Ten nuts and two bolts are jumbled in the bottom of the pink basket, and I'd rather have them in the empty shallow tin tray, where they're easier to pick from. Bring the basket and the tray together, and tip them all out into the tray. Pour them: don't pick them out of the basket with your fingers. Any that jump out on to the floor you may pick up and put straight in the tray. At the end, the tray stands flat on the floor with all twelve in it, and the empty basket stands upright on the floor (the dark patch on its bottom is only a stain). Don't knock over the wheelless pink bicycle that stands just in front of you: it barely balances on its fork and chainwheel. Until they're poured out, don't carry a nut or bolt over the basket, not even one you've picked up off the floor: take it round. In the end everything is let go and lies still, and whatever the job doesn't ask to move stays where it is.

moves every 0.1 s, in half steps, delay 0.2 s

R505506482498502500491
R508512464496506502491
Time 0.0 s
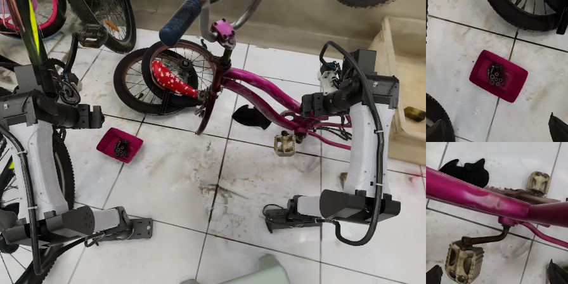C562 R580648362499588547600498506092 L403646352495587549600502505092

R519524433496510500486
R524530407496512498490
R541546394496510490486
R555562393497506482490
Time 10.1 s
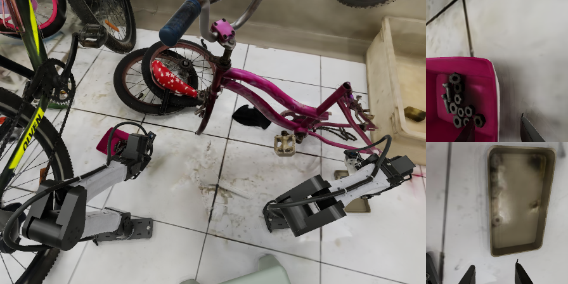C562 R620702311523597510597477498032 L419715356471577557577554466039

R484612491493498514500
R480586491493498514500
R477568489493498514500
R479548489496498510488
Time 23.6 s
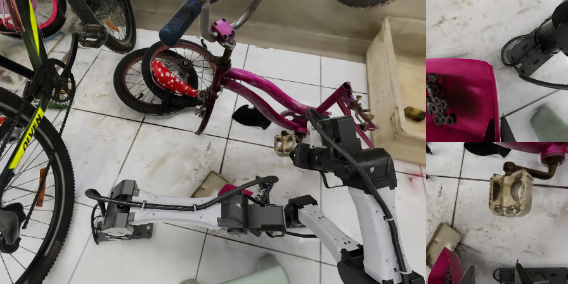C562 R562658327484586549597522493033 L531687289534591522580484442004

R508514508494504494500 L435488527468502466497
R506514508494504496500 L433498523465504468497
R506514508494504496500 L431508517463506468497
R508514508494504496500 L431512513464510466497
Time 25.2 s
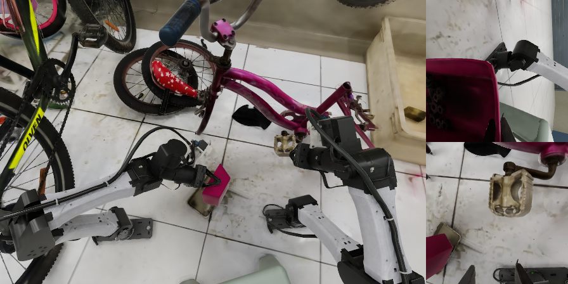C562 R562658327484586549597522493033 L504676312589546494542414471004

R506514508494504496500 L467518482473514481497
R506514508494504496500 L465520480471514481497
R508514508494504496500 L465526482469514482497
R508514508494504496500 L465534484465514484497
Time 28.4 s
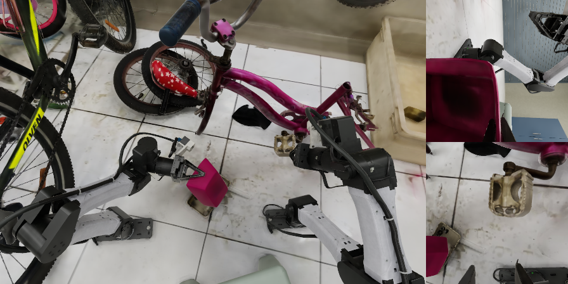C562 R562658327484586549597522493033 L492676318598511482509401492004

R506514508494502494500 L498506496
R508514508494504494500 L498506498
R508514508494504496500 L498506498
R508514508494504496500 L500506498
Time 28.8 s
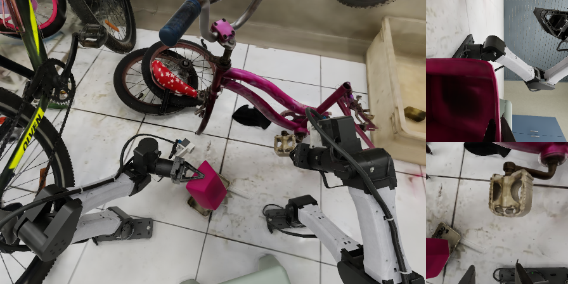C562 R562658327484586549597522493033 L491677317597511480510401494004

R506514508494502496500 L500506498
R506514506494502494500 L500506498
R506514508494502494500 L500506498
R508514508494504494500 L500506498
R508514508494504496500 L500506498
R508514508494504496500 L500504498
R506514506494502496500 L500504498
R506514506494502496500 L500504498
R506514508494502494500 L500504498
R508514508494502494500 L500480498500502498497
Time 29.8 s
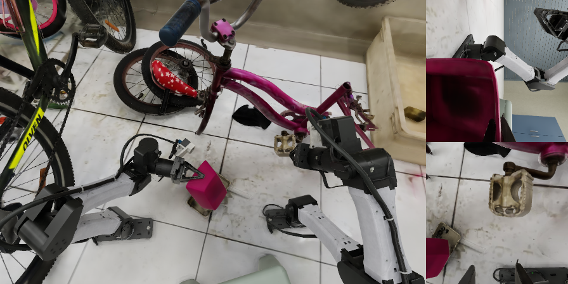C562 R562658327484586549597522493033 L491678317597511480510401494004

R508514508494504494500 L500456498504502496497
R506514508494504496500 L495432512514490499497
R506514508494504496500 L491404528530478497497
R508514508494504496500 L482414549550462504497
R508514508494504496500 L475438565561452513497
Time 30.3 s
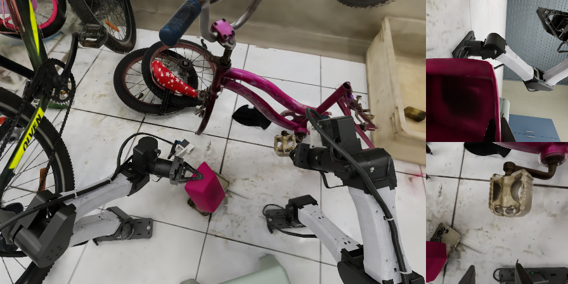C562 R562658327484586549597522493033 L491677316597513480513401499004

R506514506494502496500 L468470573569448523497
R506514508494502494500 L466484576573448532497
R506514508494502494500 L460494574574452540497
R508514508494504494500 L454496574574456548497
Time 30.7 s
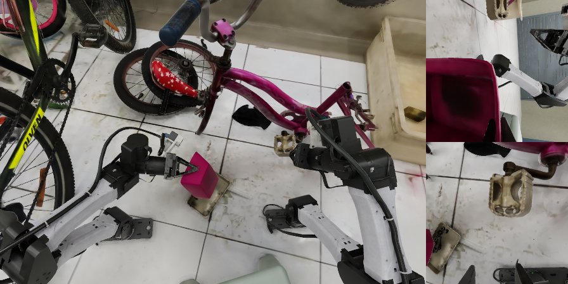C562 R562658327484586549597522493033 L486670321597525503525405482004

R508514508494504496500 L451500570571462555497
R508514508494504496500 L445502567569466559497
R506514508494502496500 L441510567563472567497
R506514506494502494500 L435516565555476573497
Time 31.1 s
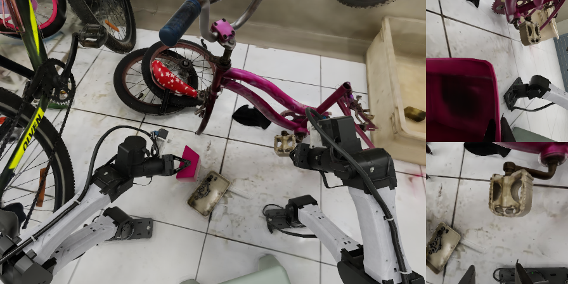C562 R562658327484586549597522493033 L479675328584545530553423466004

R506514508494502494500 L433522561548482578497
R508514508494504494500 L431528559542484582497
R508514508494504496500 L425530554536488584497
R508514508494504496500 L422526550532490584497
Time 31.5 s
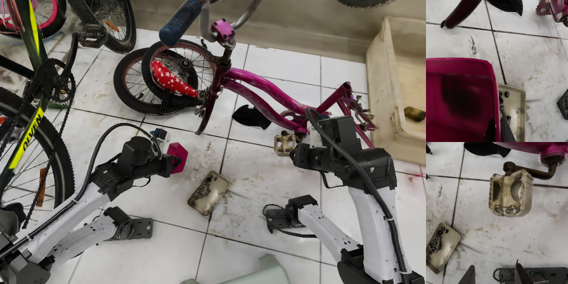C562 R562658327484586549597522493033 L471682334564562544576450459004

R506514508494502496500 L422526546528492583497
R506514506494502494500 L422526542524496585497
R506514508494502494500 L418536536516496587497
R508514508494504494500 L414542532512498589497
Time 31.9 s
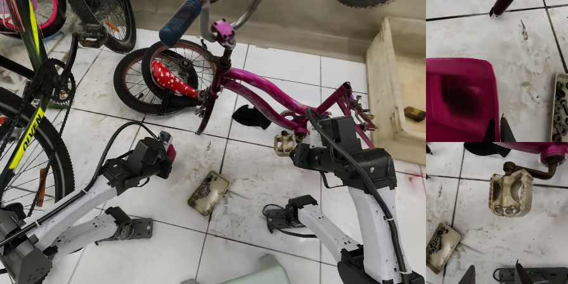C562 R562658327484586549597522493033 L460693338533579551590489459004

R508514508494504496500 L415556524508500584497
R508514508494504496500 L415570516504500582497
R506514506494502496500 L428574509501498564497
R506514506494502494500 L444566505502496544497
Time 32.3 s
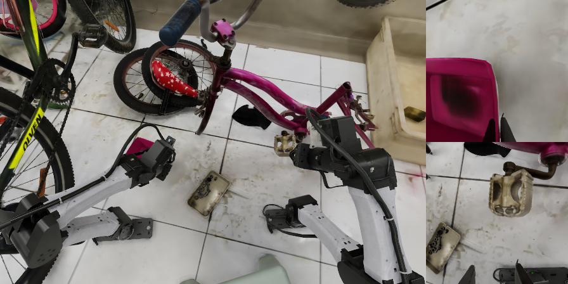C562 R562658327484586549597522493033 L448706340494586550585530458004

R506514508494502494500 L466542506507498526497
R508514508494504496500 L476538499503498516497
R508514508494504496500 L482530493499498512497
R506514508494502496500 L486522489498498508497
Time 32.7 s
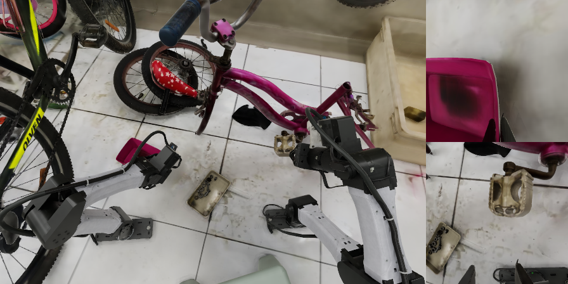C562 R562658327484586549597522493033 L441716342477583551578548459004

R506514506494502494500 L491514488496500506535
R508514508494502494500 L493508488496500504535
R508514508494504494500 L494502490498500504522
R506514508494504496500 L496496494
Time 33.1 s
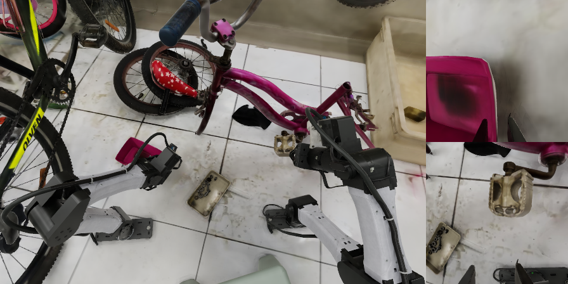C562 R562658327484586549597522493033 L440718342475582552577549459027

R506514508494504496500 L506474498506500500500
R506514508494504496500 L518454501510498494500
R508514508494504496500 L529430489512498493500
R508514508494504496500 L535410482514496491500
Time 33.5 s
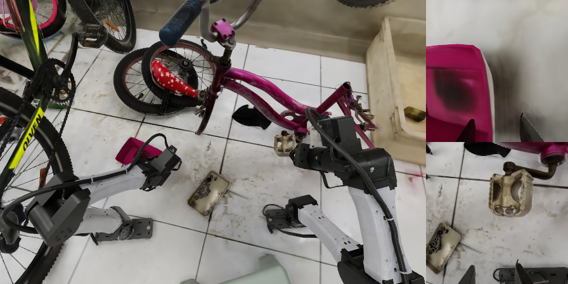C562 R562658327484586549597522493033 L439718340474583549576549457038

R506512506494502496500 L535404474514496491500
R506512506496502496500 L533402474516494491500
R506512506496502496500 L523426483516492495500
R506512506496502496500 L512452491514490497500
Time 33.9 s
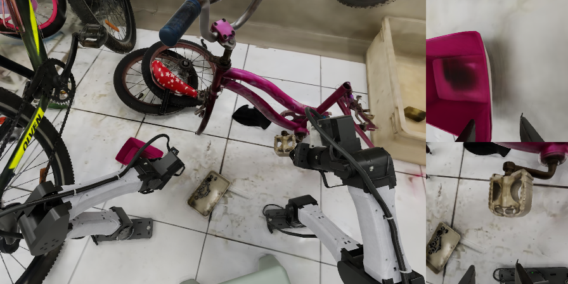C562 R562659328484586548597522493033 L443708333476584548575548454038

R506512506496502496500 L504470502514490499500
R506512506496502496500 L504474508514492499500
R506512504496502496500 L503474514514496499500
R504510504 L503476514514498501500
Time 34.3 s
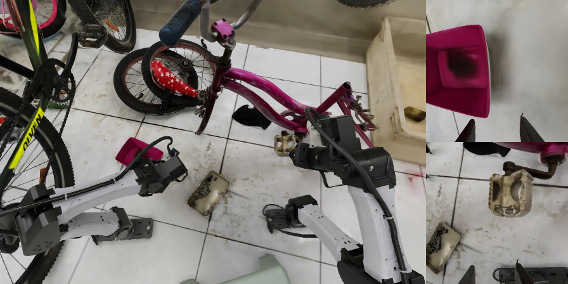C562 R562659328484586548597522492033 L445703329475584547577547456038

R504506502 L503476514512498501500
R502506502 L503476514512498501500
R502504502 L503476514512498501500
R502504502 L503476514512498501500
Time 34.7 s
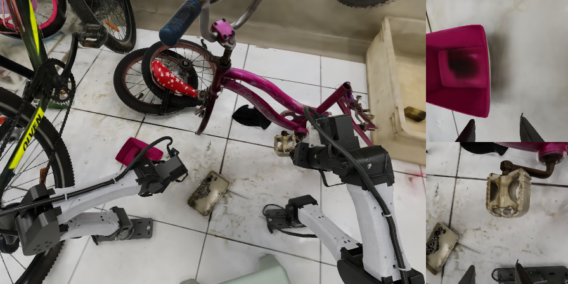C562 R562660328486587547597521491033 L445703329475584548577547457038

R502504502 L503476514512498501500
R502504502 L504480510510500502500
R502504502 L500488506508500502500
R500504502 L500494504
R500504502 L500496502
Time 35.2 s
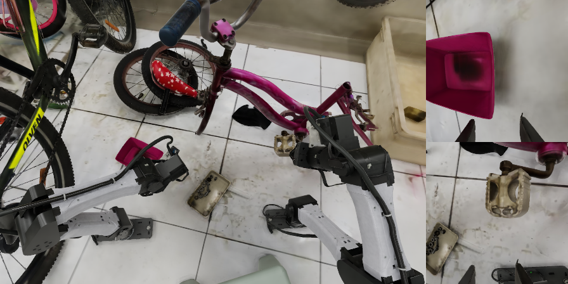C562 R562660328486587547597521491033 L445701331475582551578549460038

R500504500
R500504500
R500504500
R500504500
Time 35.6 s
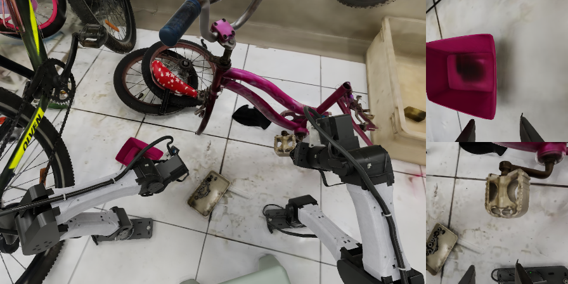C562 R563660328486587547598520491033 L445700331474582552577550460038

R500504500
hold
hold
hold
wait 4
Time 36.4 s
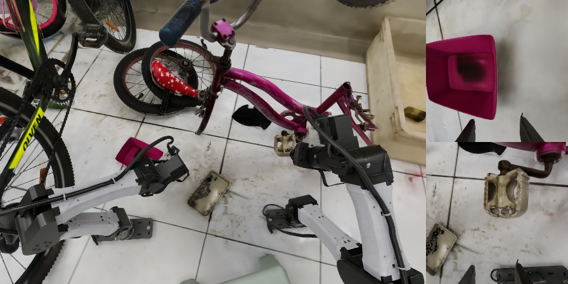C562 R563660328487587547598520491033 L445700331474581552577550460038

done
